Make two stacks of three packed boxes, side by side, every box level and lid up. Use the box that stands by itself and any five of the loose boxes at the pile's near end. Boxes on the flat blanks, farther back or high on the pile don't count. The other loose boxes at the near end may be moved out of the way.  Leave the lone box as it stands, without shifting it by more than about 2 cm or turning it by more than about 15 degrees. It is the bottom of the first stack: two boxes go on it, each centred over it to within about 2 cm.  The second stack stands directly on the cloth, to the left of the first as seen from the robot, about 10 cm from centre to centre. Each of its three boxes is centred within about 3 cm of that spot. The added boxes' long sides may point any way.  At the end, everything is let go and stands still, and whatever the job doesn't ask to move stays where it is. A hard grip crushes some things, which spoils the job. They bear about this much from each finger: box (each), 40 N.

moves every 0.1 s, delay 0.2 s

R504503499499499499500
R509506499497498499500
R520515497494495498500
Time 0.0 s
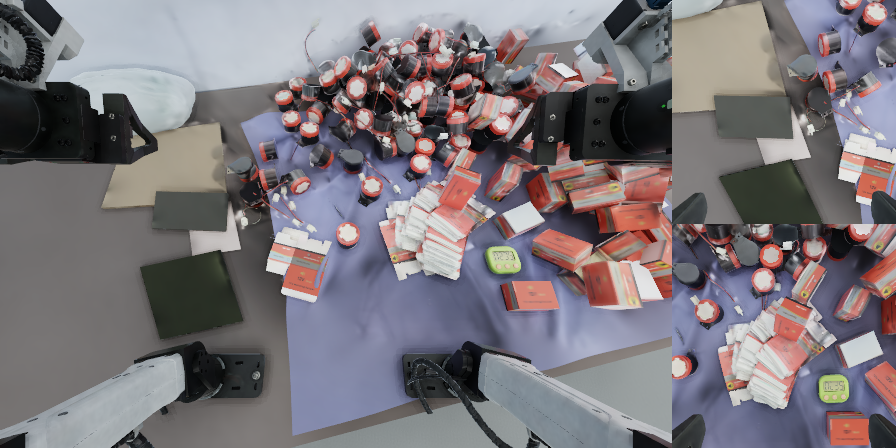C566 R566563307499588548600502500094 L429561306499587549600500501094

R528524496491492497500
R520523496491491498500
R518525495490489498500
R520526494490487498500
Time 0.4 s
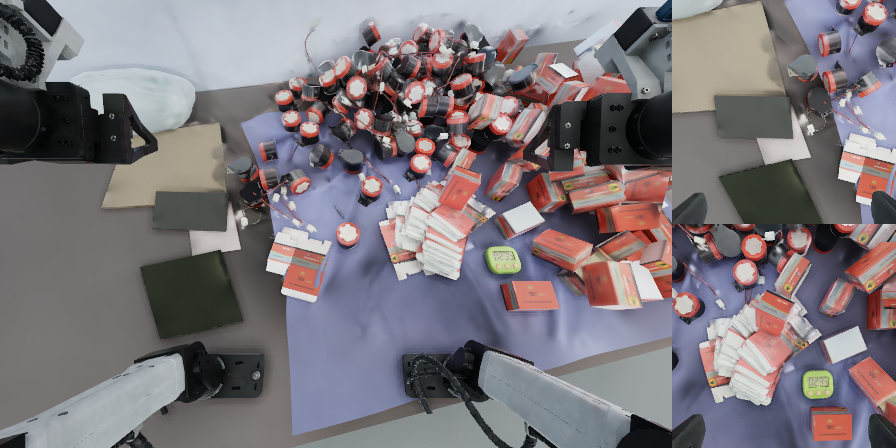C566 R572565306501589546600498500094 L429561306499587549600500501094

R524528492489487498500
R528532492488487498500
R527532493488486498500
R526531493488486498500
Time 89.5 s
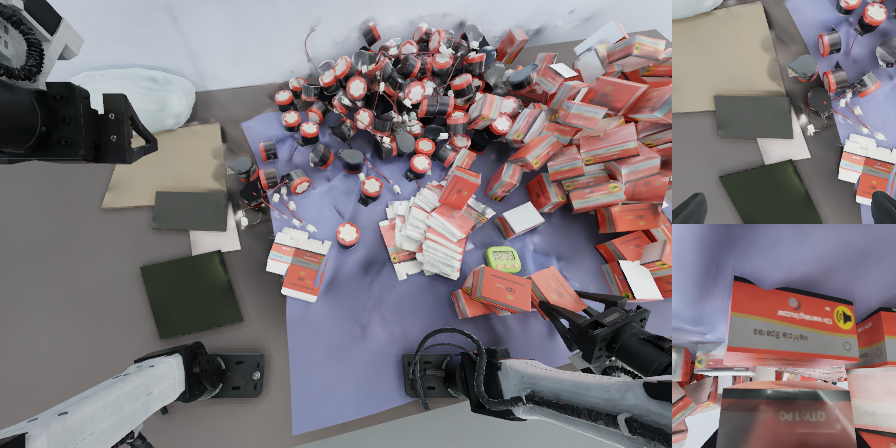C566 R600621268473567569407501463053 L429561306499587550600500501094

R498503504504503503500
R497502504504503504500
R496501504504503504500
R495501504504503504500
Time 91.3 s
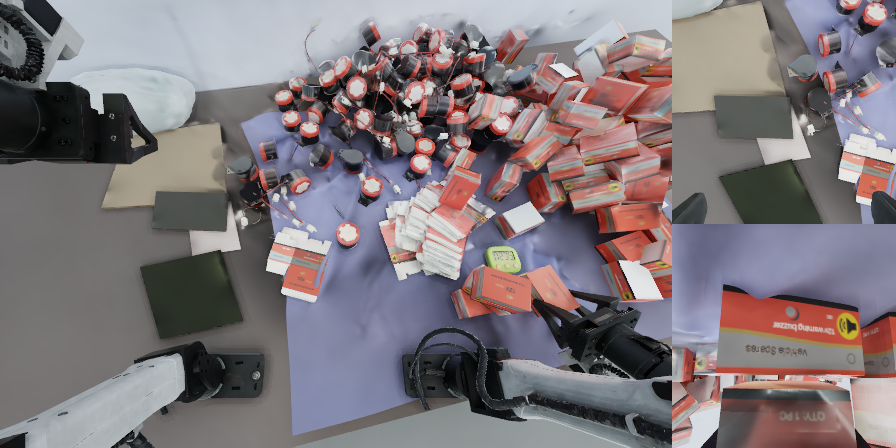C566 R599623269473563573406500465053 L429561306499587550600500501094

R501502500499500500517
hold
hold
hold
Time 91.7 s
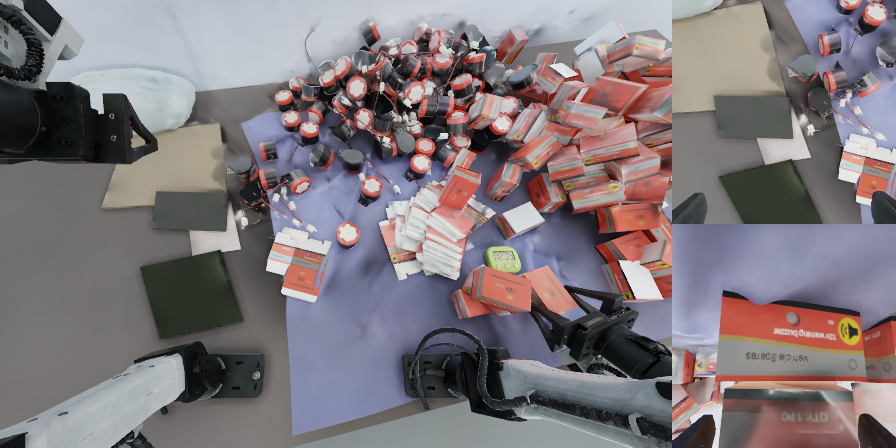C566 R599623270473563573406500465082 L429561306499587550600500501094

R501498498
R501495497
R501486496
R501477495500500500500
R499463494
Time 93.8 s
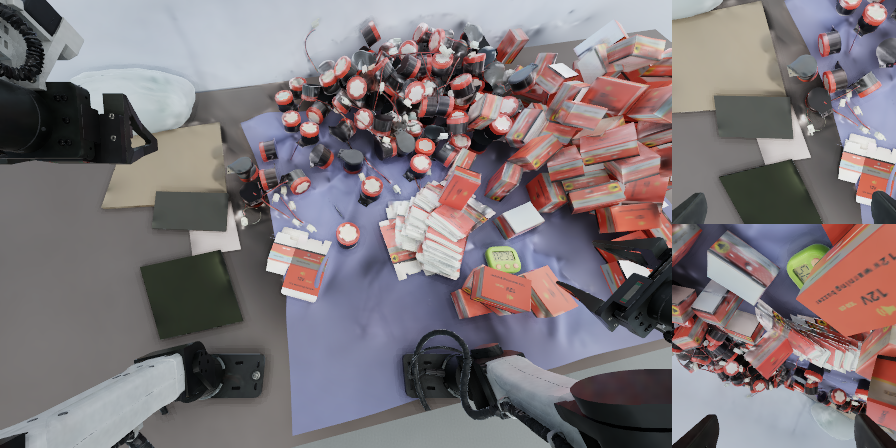C566 R596598279477573565443543431078 L429561306499587550600500501094

R515491520500481466500
R515489522500482466500
R515488523500482466500
R516486525500482466495
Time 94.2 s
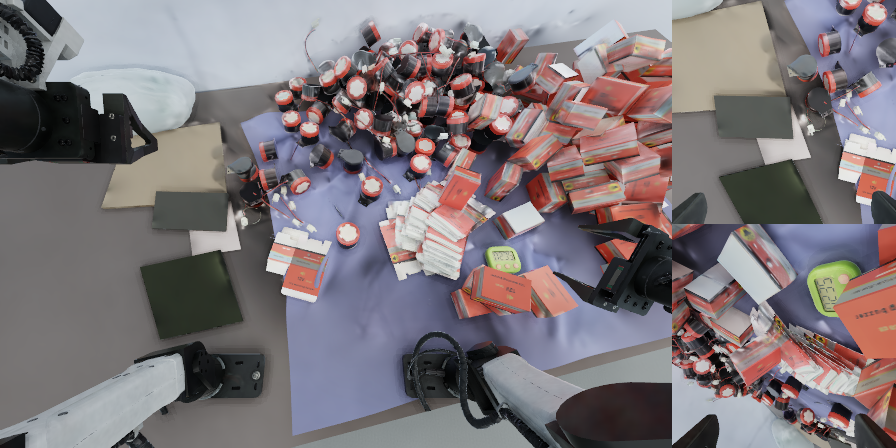C566 R595599285480578560467552421078 L429561306499587550600500501094

R516485526501482465495
R517483529502482465500
R518480531503483464500
R519478533503483464500
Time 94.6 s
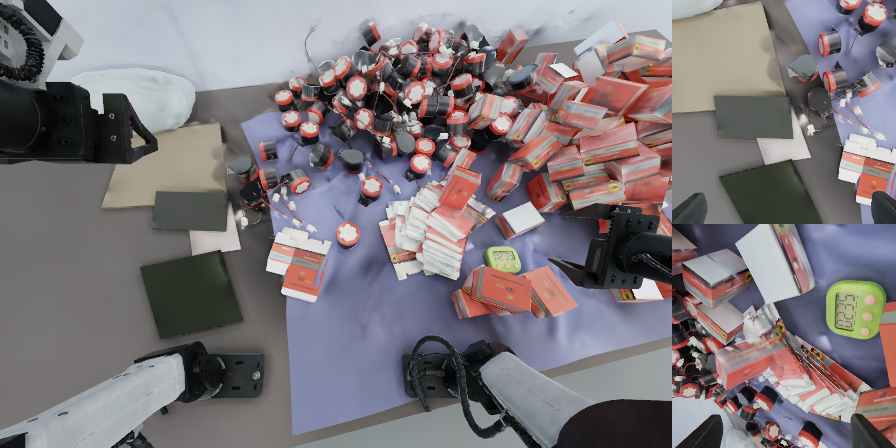C566 R593600292485583554494554416073 L429561306499587550600500501094

R519477535504483464500
R520478536504483464500
R519481537504483465500
R519484537504483465500
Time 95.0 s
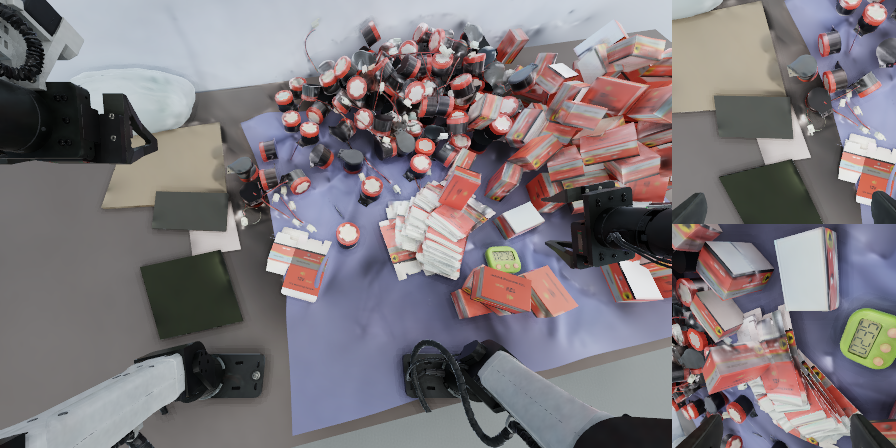C566 R592600300493586550523551417073 L429561306499587550600500501094

R519487538504483466500
R520490538504483466495
R519493538504483466495
R518497536505483466500
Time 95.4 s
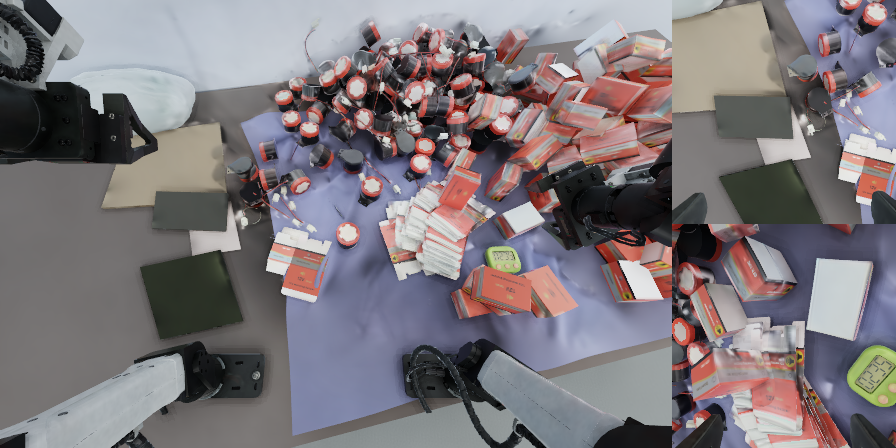C566 R590600308501587549549542424072 L429561306499587550600500501094

R516501535504483467500
R516506532504484468500
R516506534504483468500
R517507533505483468500
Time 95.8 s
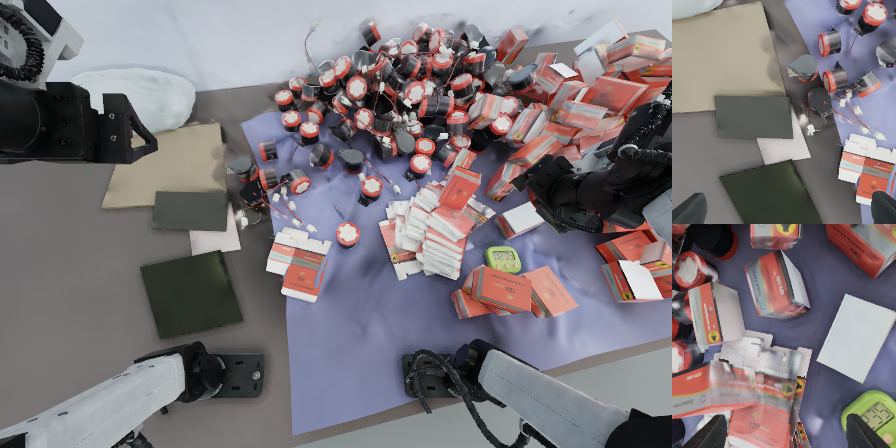C566 R589605315511586549571528435069 L429561306499587550600500501094

R518504534506484469500
R518498529507488474500
R519493528508493479500
R520490527509497484500
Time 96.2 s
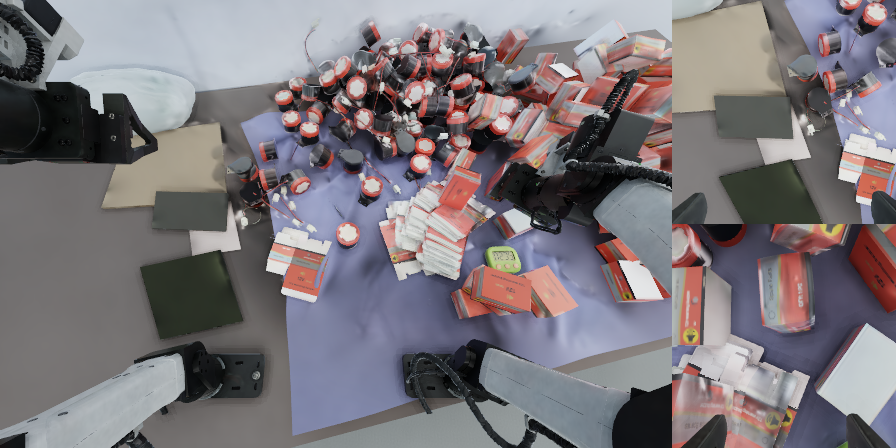C566 R589613319518585549584512448069 L429561306499587550600500501094

R518491526509498487500
R516493523508499489500
R515492521508500490500
R514491520507500490500
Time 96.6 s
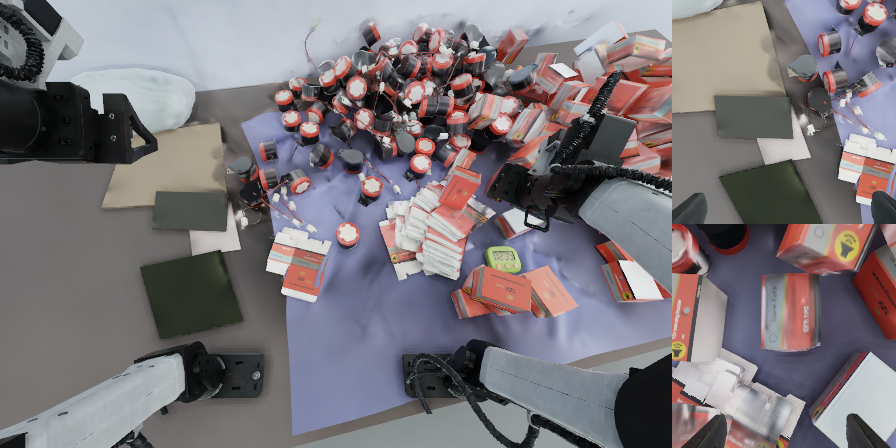C566 R591616324522583551589505454069 L429561306499587550600500501094

R514491519507501490500
R515491519507501491500
R514490518507501491500
R513488516507501491500
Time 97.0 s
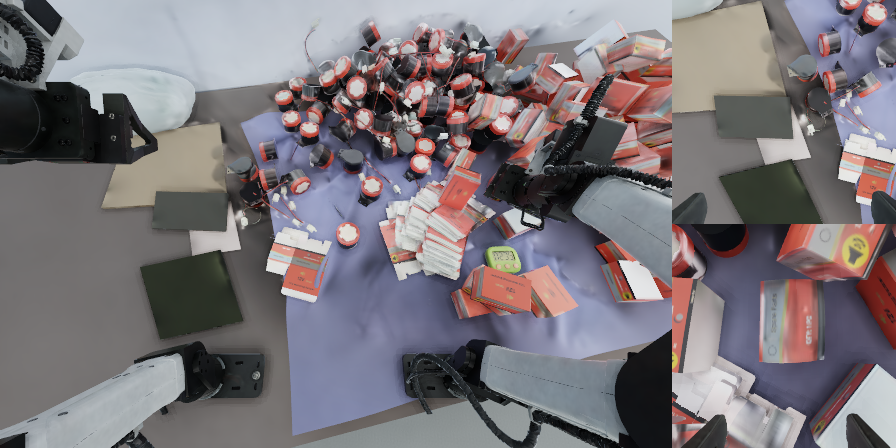C566 R592619326522583552589505455069 L429561306499587550600500501094

R512485515507501491500
R512484515507501491500
R512485514507501491500
R512485514507501491500
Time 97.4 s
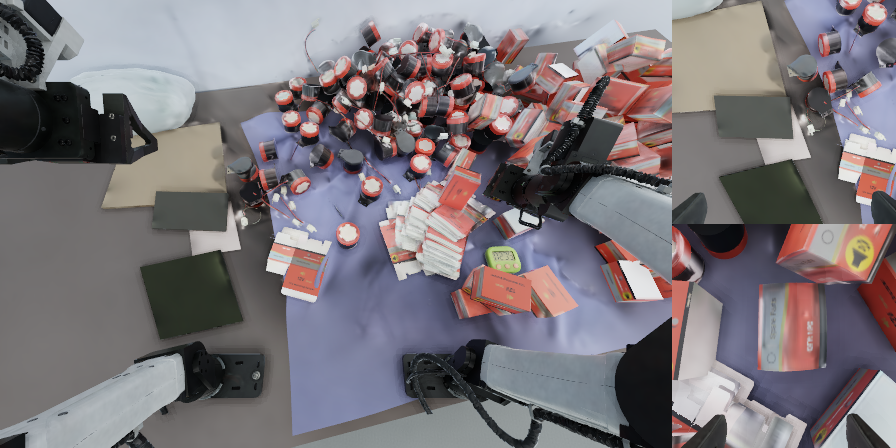C566 R592620326522583552589504455069 L429561306499587550600500501094

R510486513506500492500
R507488510505500494500
R504491508504500496500
R502494505503500498500
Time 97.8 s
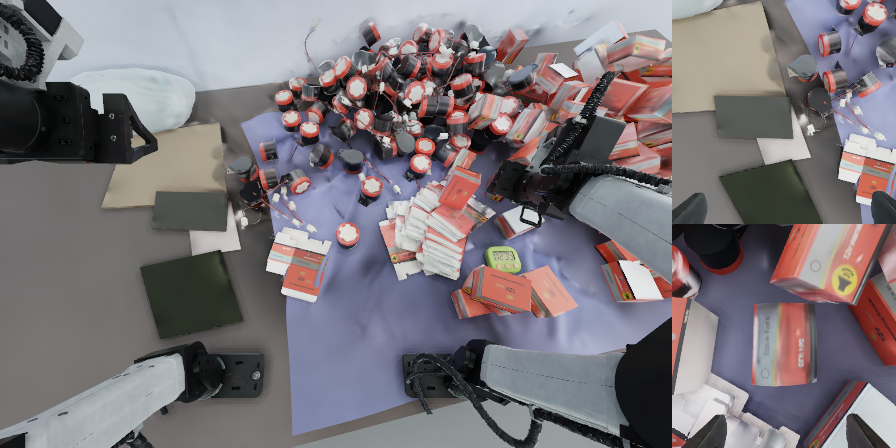C566 R595618328527580554589502454069 L429561306499587550600500501094

R501496503
R500497501
hold
hold
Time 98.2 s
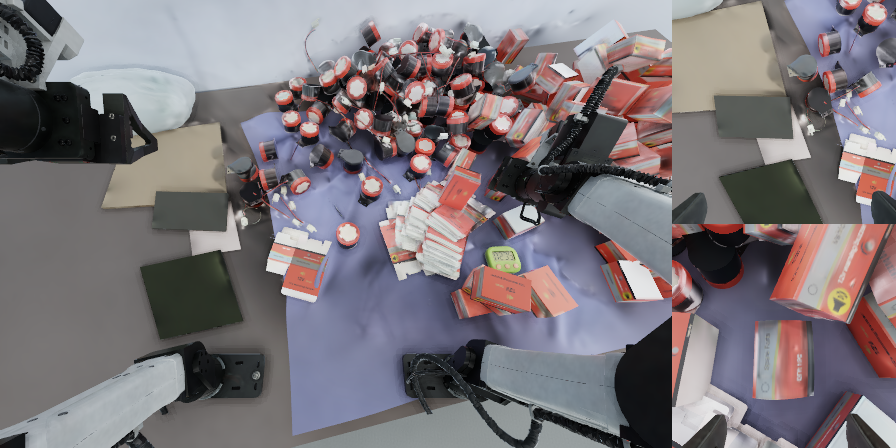C566 R596616330529577556589500454069 L429561306499587550600500501094

R500501504
R502504509
R504510513
R506515517
R508515520
R509511520
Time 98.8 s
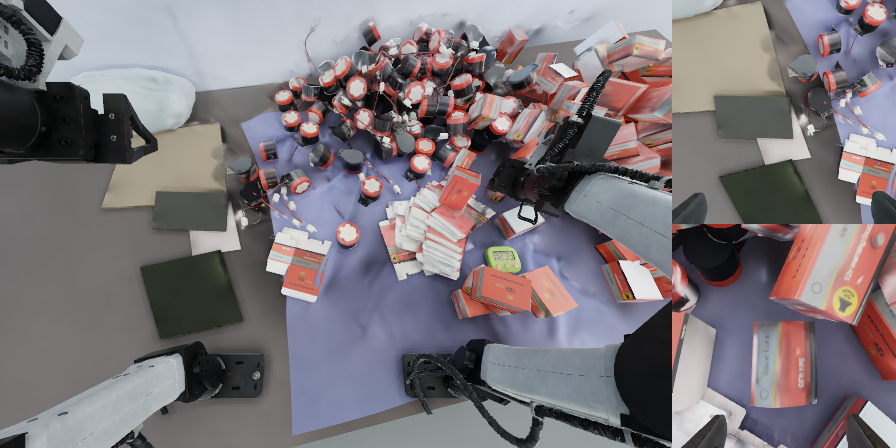C566 R596618331529578556589500454069 L429561306499587550600500501094

R508506519504501499500
R508503517504501499500
R507503515503501499500
R507503514
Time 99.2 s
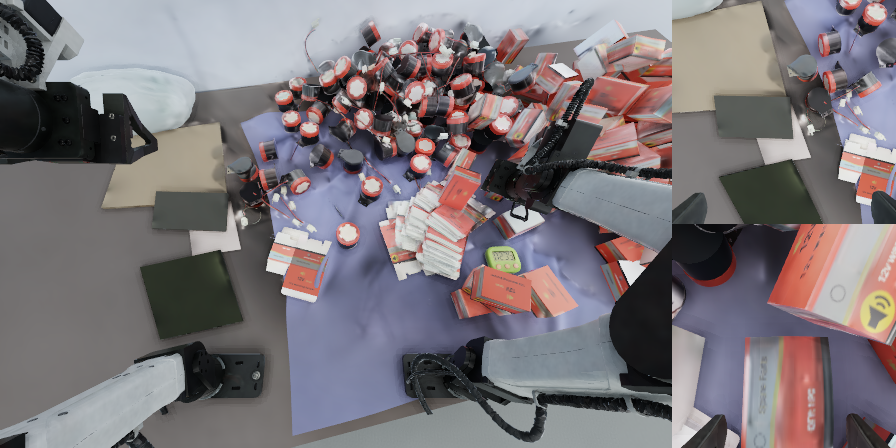C566 R597625334529579554589499454069 L429561306499587550600500501094

R507503512
R506502510
R506503510502500500495
R506504510502500500495
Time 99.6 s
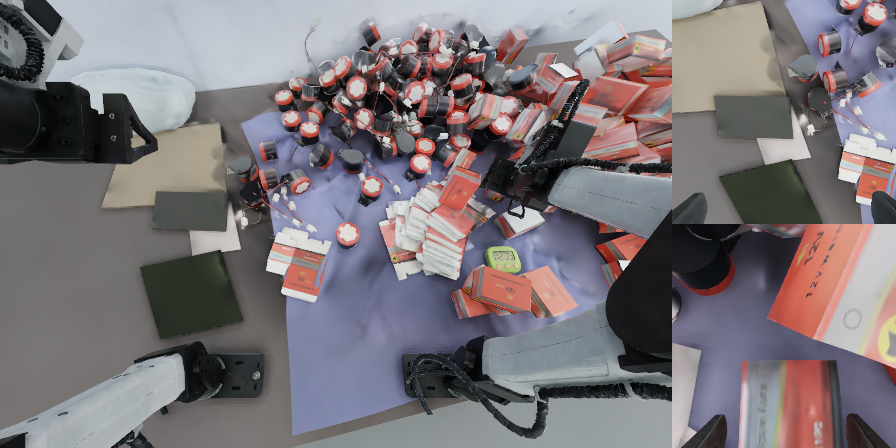C566 R599627337529578555589499454069 L429561306499587550600500501094

R506503509501500500493
R505500507501501500490
R504498506502501500490
R504498505502501500490
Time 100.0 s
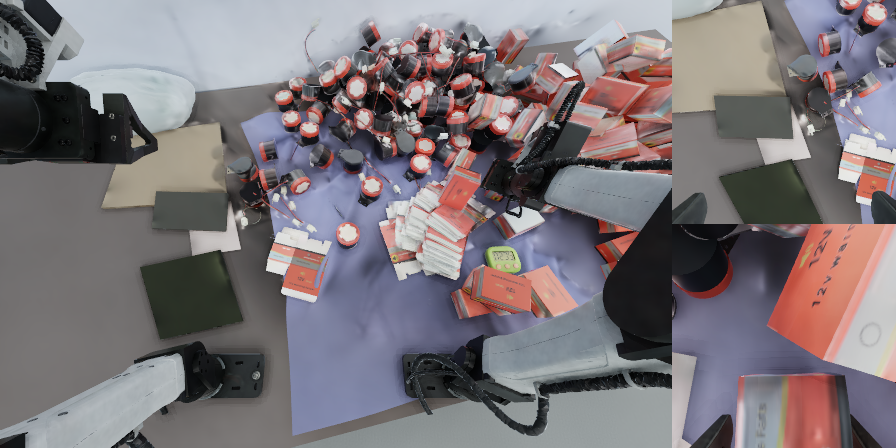C566 R599629339529578556589499454059 L429561306499587550600500501094

R504498504501501500490
R503499503501501500490
R503500502500501501490
R502501501500500501490
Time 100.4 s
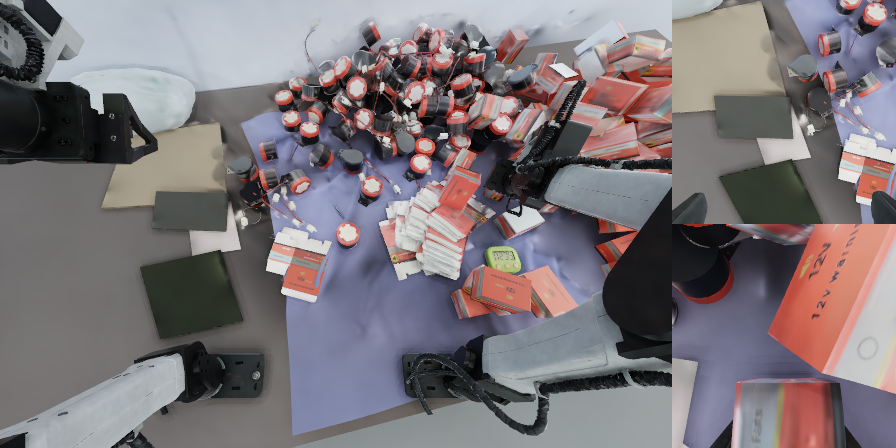C566 R600628340530577556589499454044 L429561306499587550600500501094

R502500501500500501490
R500500500500500501490
R499500500500500501495
R499501500500500501495
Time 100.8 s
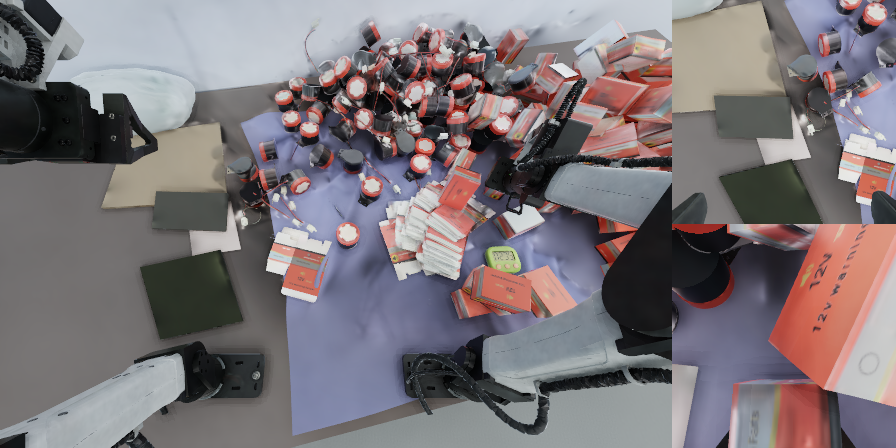C566 R600628340530577557589499454040 L429561306499587550600500501094

R499500500500500501495
R499500500500500501505
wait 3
R497498494498500501500
R495494488496500502500
R493489485497500501500
R492484483497500501500
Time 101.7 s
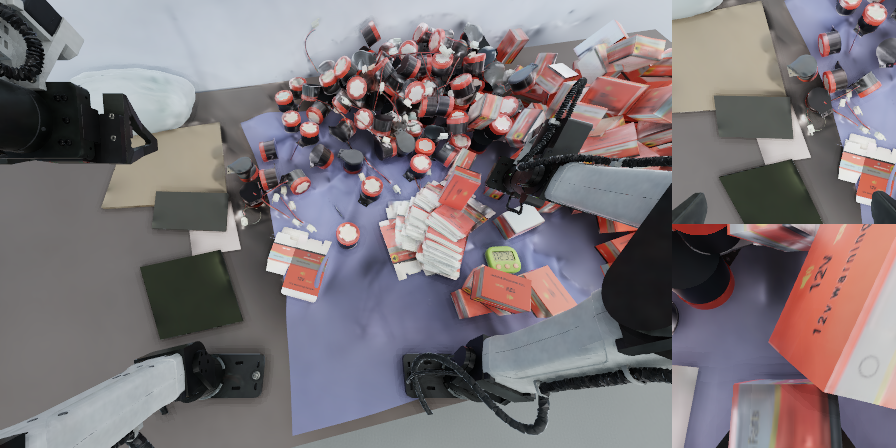C566 R600628340530577556589499454041 L429561306499587550600500501094

R490476479
R490470478
R489466476
R488466474
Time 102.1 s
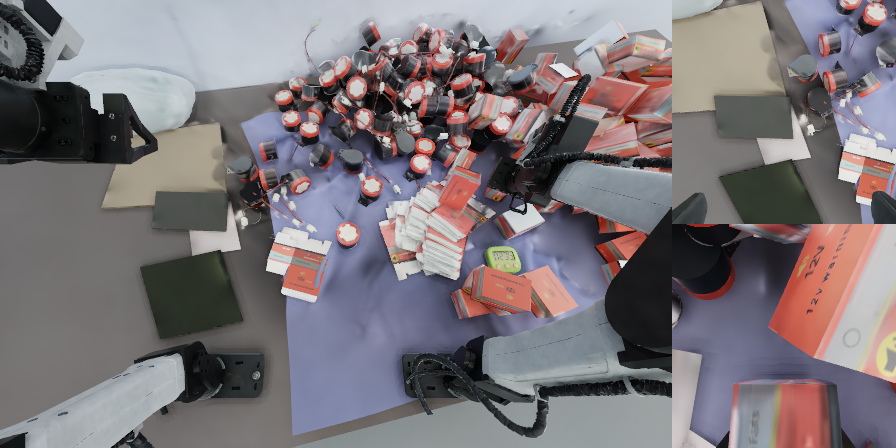C566 R599626338529579554589499454041 L429561306499587550600500501094

R489466470
R490466467
R498469462
R507472458
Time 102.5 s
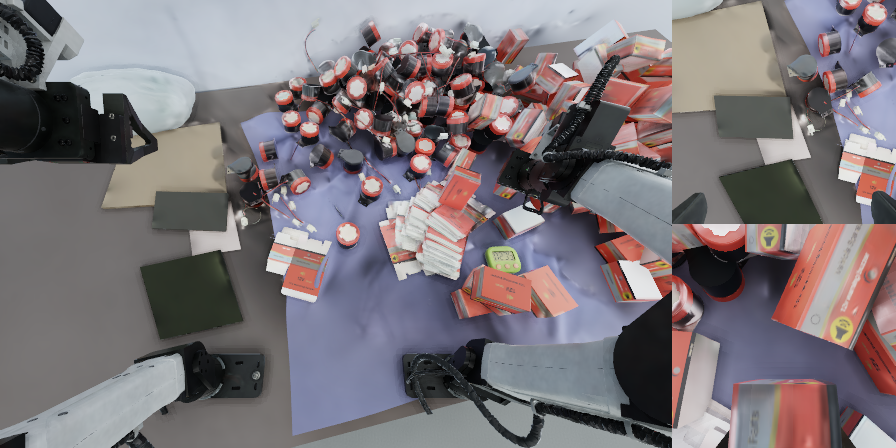C566 R597614333529578556589499454041 L429561306499587550600500501094

R514476456
R518485455497500501500
R517491457496498501500
R517496458496497501500
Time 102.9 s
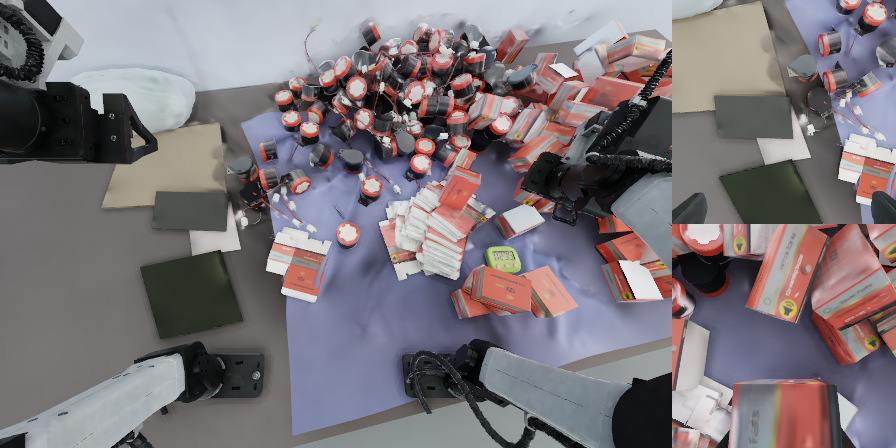C566 R602605322531578555587500450041 L429561306499587550600500501094

R517503461497496501500
R518508464499495500500
R518513466500495500500
R507512476500494500500
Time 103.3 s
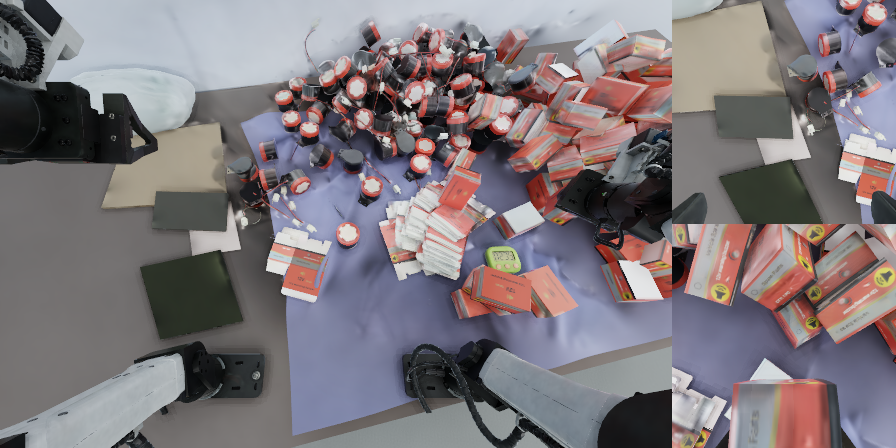C566 R611604312533579552585500447041 L429561306499587550600500501094

R507513483502493498500
R511518486504493497500
R516525483504494497500
R514520487504495497500
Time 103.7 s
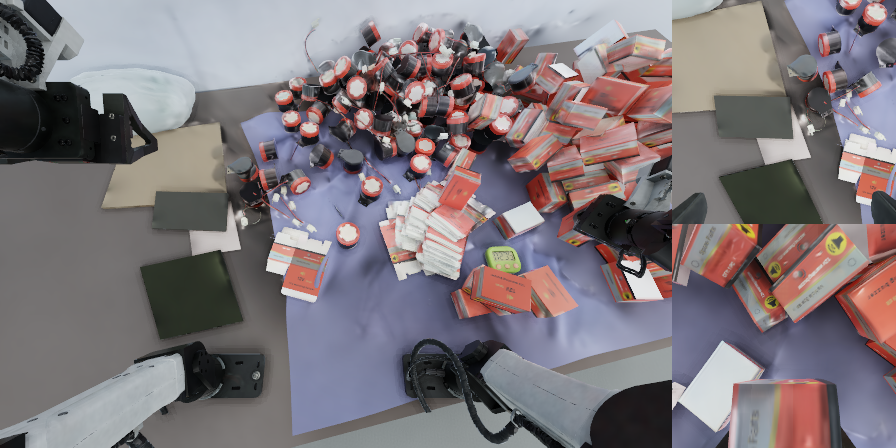C566 R618608302532580551585500447041 L429561306499587550600500501094

R511522494504494497500
R508521498504493497500
R507523497504494497500
R507521495503496498500
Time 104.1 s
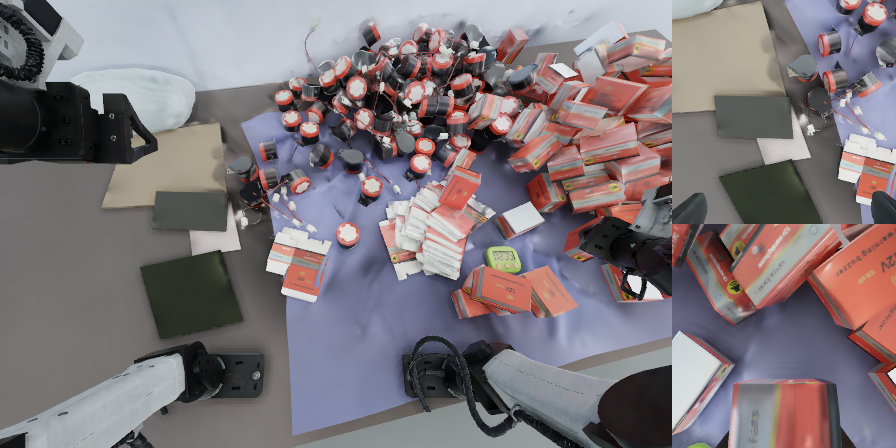C566 R624615297532579552585501447041 L429561306499587550600500501094

R505517497503496497500
R502510500503495497500
R498510501503495498500
R495511501502496498500
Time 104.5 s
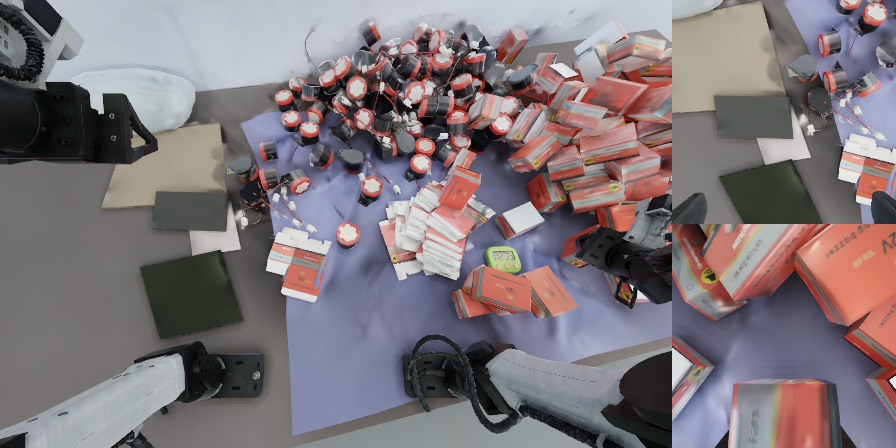C566 R628621295532578553585501448042 L429561306499587550600500501094

R494514500502497499500
R493516499501497500500
R494513500501497500500
R494511500501497500500
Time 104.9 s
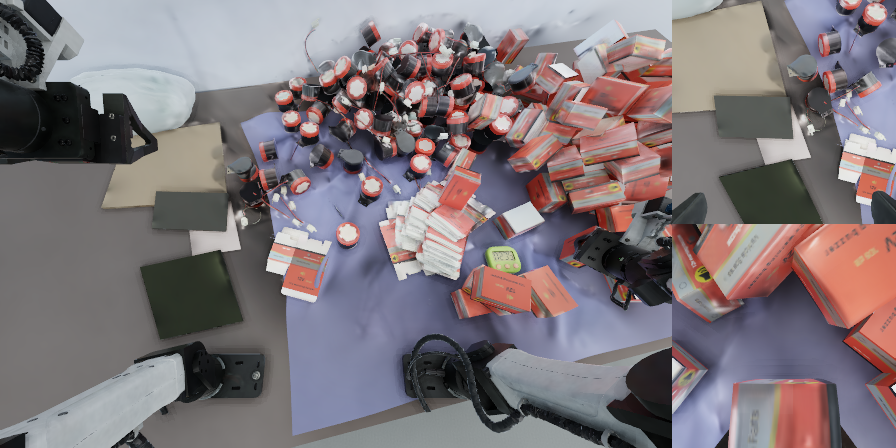C566 R628623295533577555586500448042 L429561306499587550600500501094

R494511500502497499500
R493510499501497500500
R492509499501497500500
R493506499501497500500
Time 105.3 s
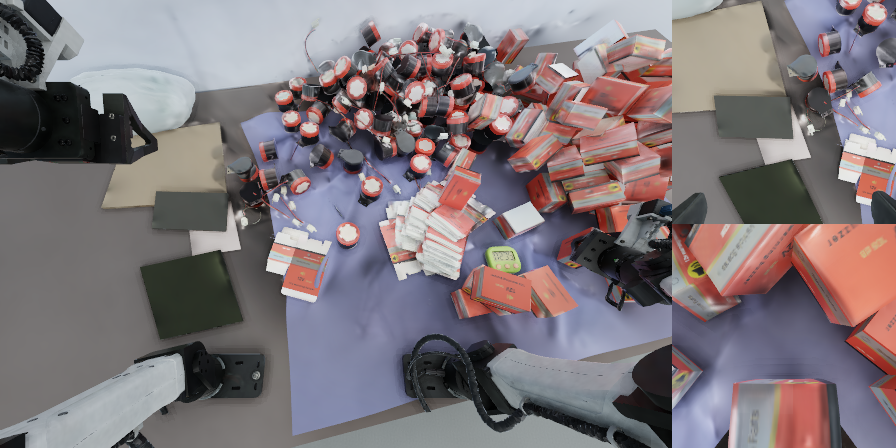C566 R629624296533577555586500448042 L429561306499587550600500501094

R493506499501497500500
R493506499501497500500
R492506499501497500500
R494505499
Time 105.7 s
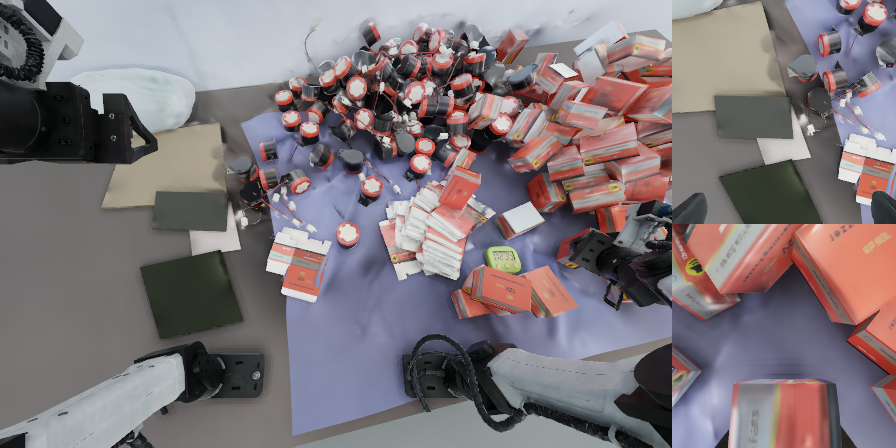C566 R628625296533577555586500449042 L429561306499587550600500501094

R497501500
hold
hold
hold
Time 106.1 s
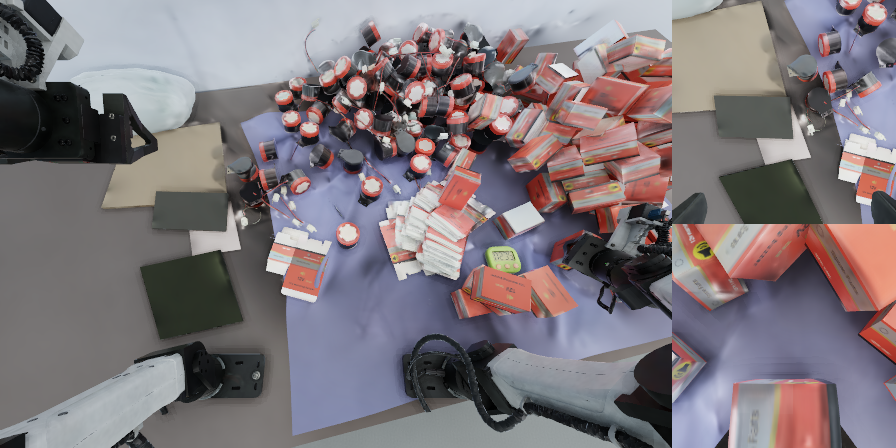C566 R627627295531577556587501451042 L429561306499587550600500501094

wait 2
R500502499
R500504499
R500503500500500500531
R500502500500500500531
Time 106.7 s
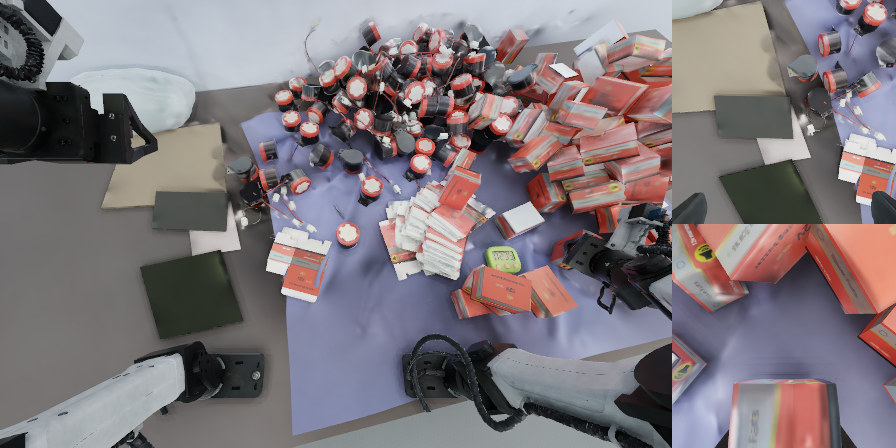C566 R627627295531576556587501451042 L429561306499587550600500501094

R500502500500500500518
R500503500
R499503499
R499503499
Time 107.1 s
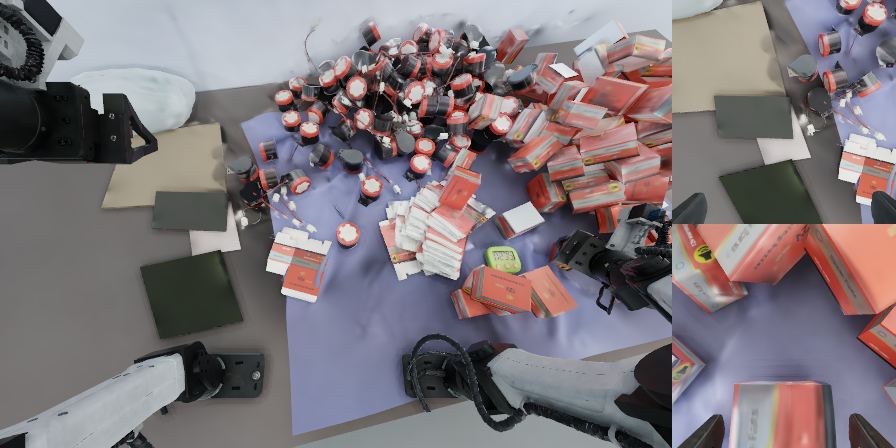C566 R627627296532576557587500451072 L429561306499587550600500501094

R498499498
R497495497
R496484495
R495472494
R496454497499501501500
R500439501
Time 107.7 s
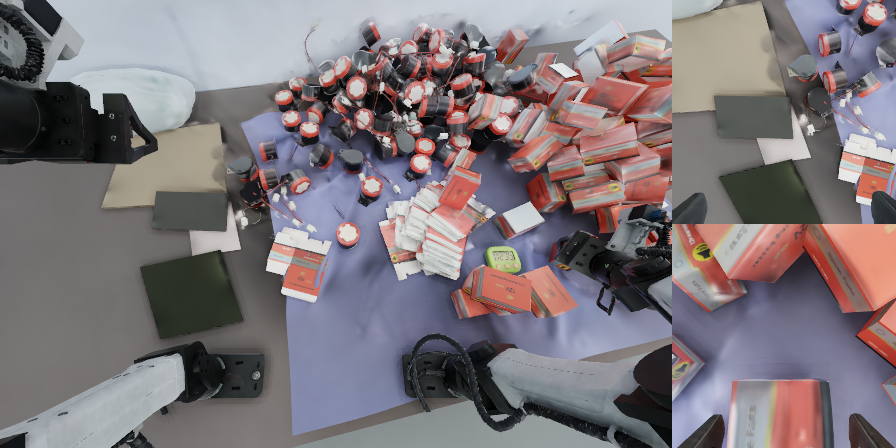C566 R627627295532576557587500451072 L429561306499587550600500501094

R501431506500506500500
R496433505499512502500
R489449502497519504500
R486463500497525504500
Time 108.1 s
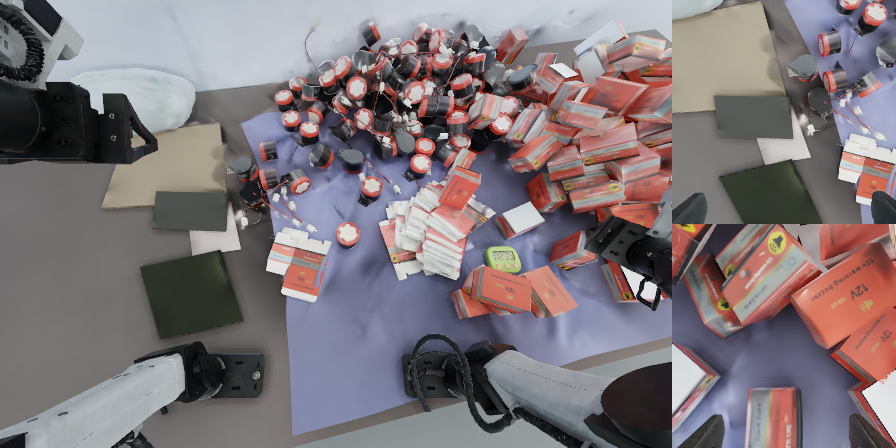C566 R629609296536573558586498449072 L429561306499587550600500501094

R486478494497530504500
R489485490497533503500
R493487488498535500505
R494487488499535498505
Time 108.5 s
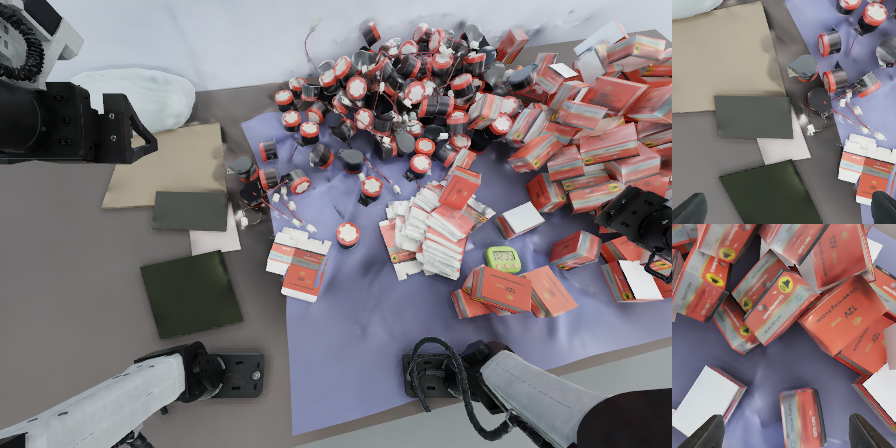C566 R624599300542575551577500436072 L429561306499587550600500501094

R495489488499536497500
R495491486499536497500
R495494485499537496500
R496495485499537496500
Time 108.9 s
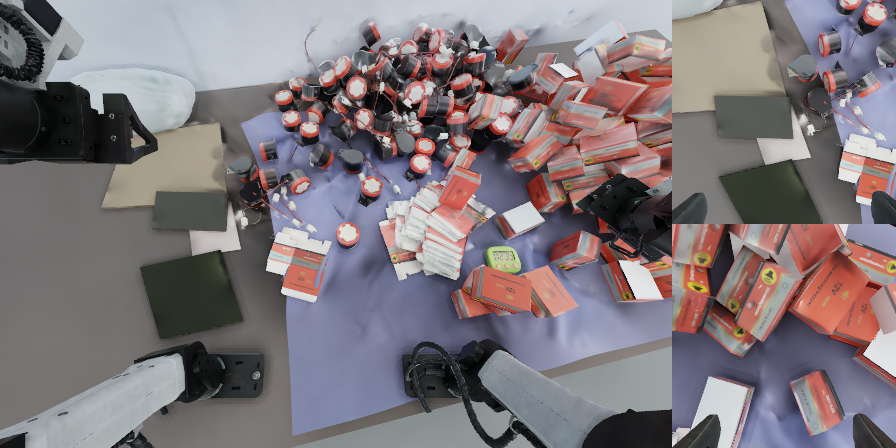C566 R621599301551576540561500421076 L429561306499587550600500501094

R497498488499537496506
R498499489499536495506
R497501490498536495505
R497500491498535494500
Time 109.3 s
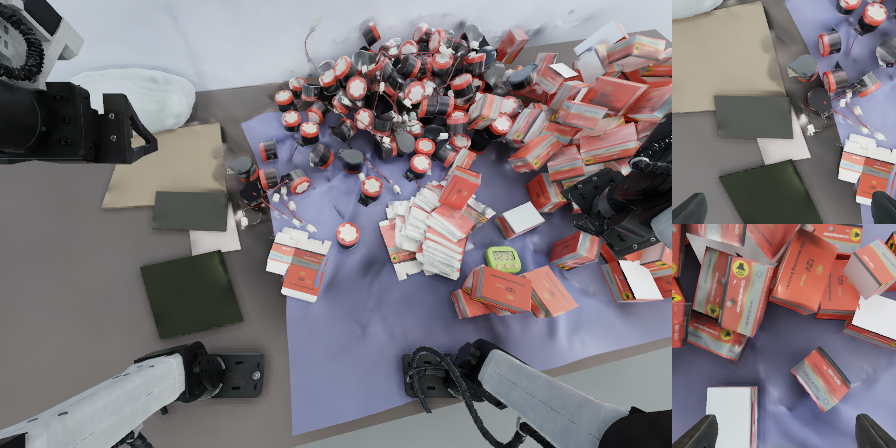C566 R617601301561576522534500406080 L429561306499587550600500501094

R497502493498535493500
R497504493497535493500
R497507491496534493500
R496508490496533492500
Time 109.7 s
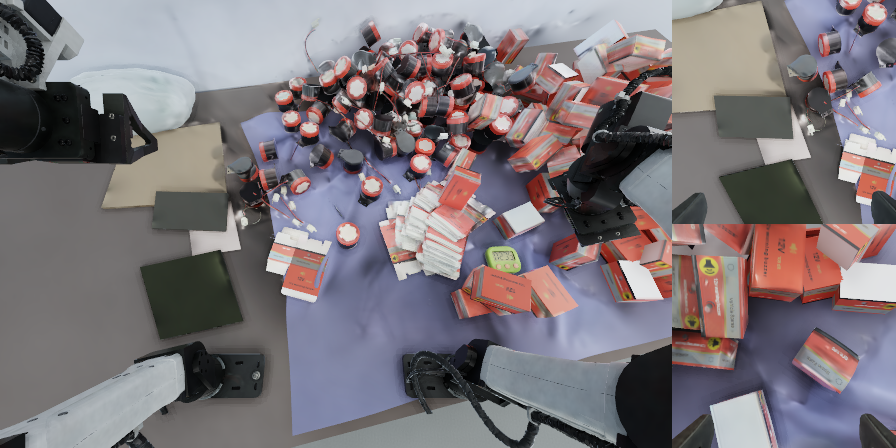C566 R615605304564576504506501400084 L429561306499587550600500501094

R497508487495532492500
R497507485494532492500
R502505482494530492500
R505504479493527492500
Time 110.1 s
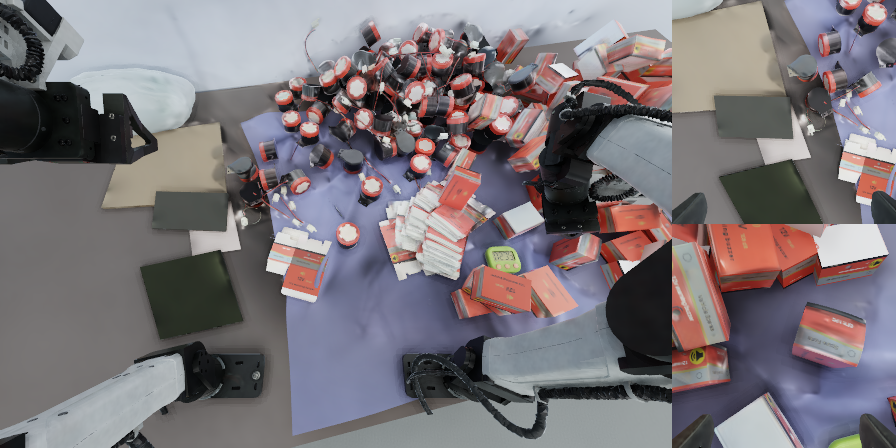C566 R614612307563577489480502402084 L429561306499587550600500501094

R507501476492519493500
R510498476491512493500
R511496477491506493500
R511496478490504494500
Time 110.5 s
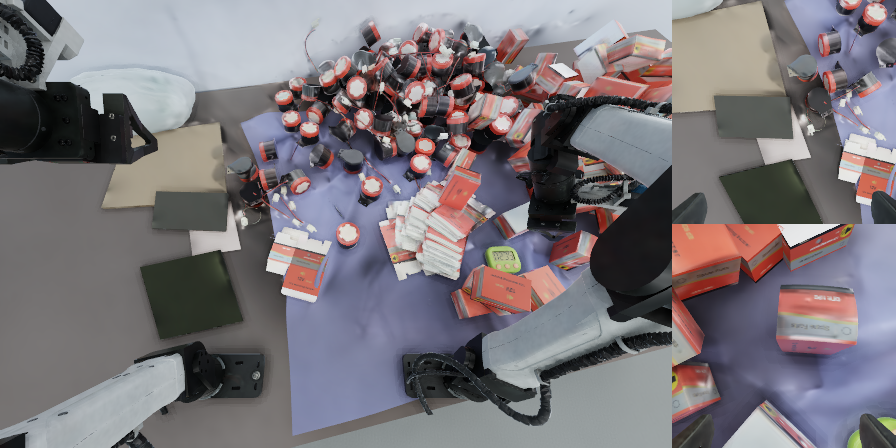C566 R614618306559577474456504410084 L429561306499587550600500501094

R510498479489502494500
R509499482490501494500
R509500482490500494500
R510501483490500495500
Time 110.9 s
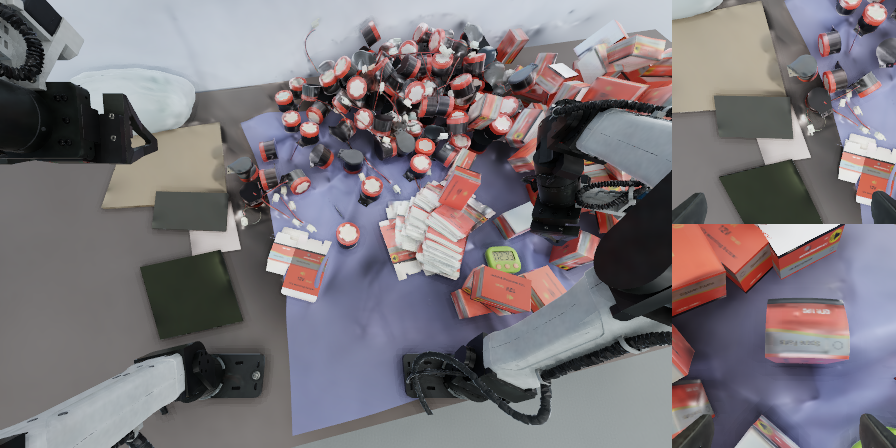C566 R617619304558576471451504413084 L429561306499587550600500501094

R509499484490500495500
R508496486490500495500
R505496486489499495500
R504496486489499495500
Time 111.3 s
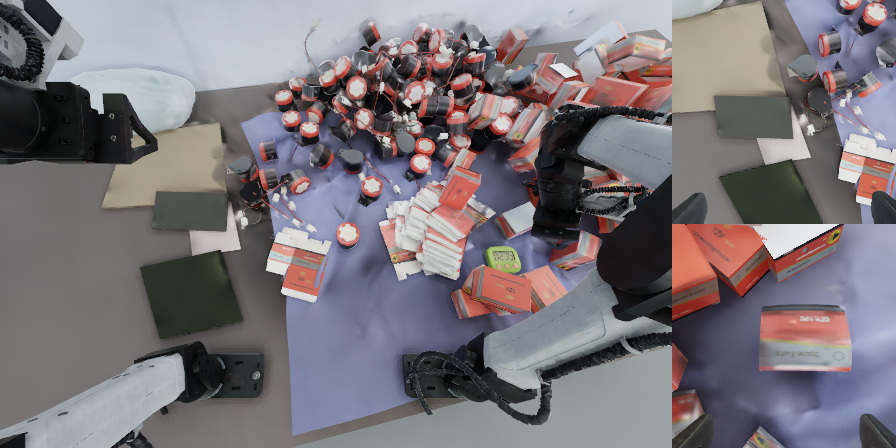C566 R618620303558576471450505414084 L429561306499587550600500501094

R504496485489499495500
R504496485489499496500
R503496486489499496500
R502496488491499497500
